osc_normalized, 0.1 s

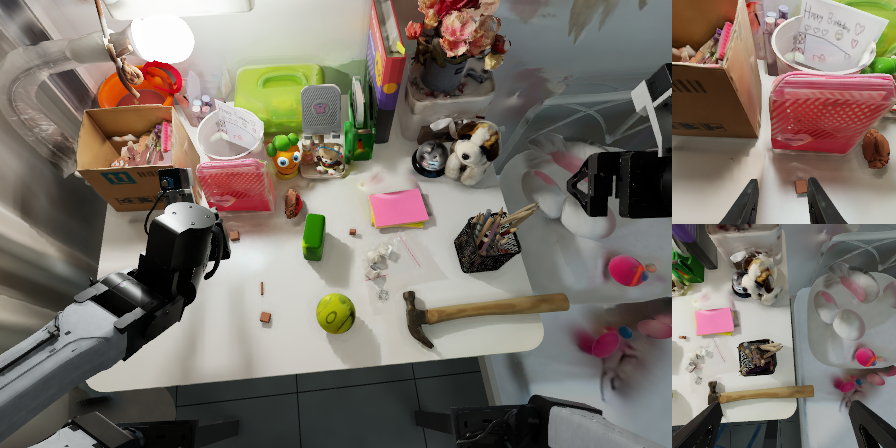R 281 -355 309, 49 0 -87, 0 -100 0, 95. L 346 191 125, 81 5 -58, 8 -100 2, 36. Camera 55 -6 721, 41 -3 -91, -4 -100 2

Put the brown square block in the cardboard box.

[0.000, 0.000, 0.000, 0.000, 0.000, 0.000, -1.00, -0.029, -0.066, -0.107, -0.004, 0.049, -0.009, 0.22]
